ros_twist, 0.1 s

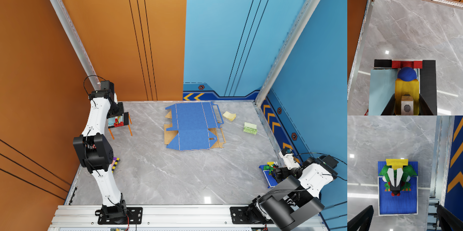R 158 -472 91, 39 -2 -92, 8 -100 5, 92. L 462 374 194, 39 8 -92, 22 -98 0, 28. Camera -135 49 875, 65 1 -76, 0 -100 -1

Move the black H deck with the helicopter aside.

right_twist: {linear: {x: 0.006, y: 0.001, z: -0.001}, angular: {x: 0.01, y: 0.04, z: 0.00}}
right_gripper: {position: 0.093}
left_twist: {linear: {x: 0.058, y: 0.085, z: -0.045}, angular: {x: 0.05, y: -0.14, z: -0.01}}
left_gripper: {position: 0.023}
